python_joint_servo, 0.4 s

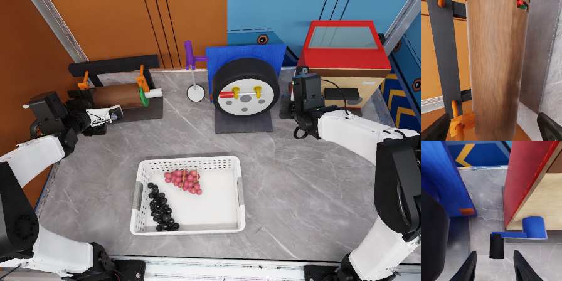R joints 14 107 68 -2 12 12, 498 -221 95, 75 -4 -66, -5 -100 -1, 44. L joints 18 94 52 11 19 95, 460 393 143, 87 -6 -48, -49 -7 -87, 98. Camera -5 -11 720, 50 7 -86, 3 -100 -6
right.servo_j([0.244, 1.869, 1.183, -0.030, 0.216, 0.206])
right.gripper.move(0.044)
left.servo_j([0.308, 1.641, 0.909, 0.199, 0.326, 1.652])
left.gripper.move(0.098)

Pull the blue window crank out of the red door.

right.servo_j([0.237, 1.880, 1.202, -0.026, 0.208, 0.196])
right.gripper.move(0.039)
left.gripper.move(0.099)
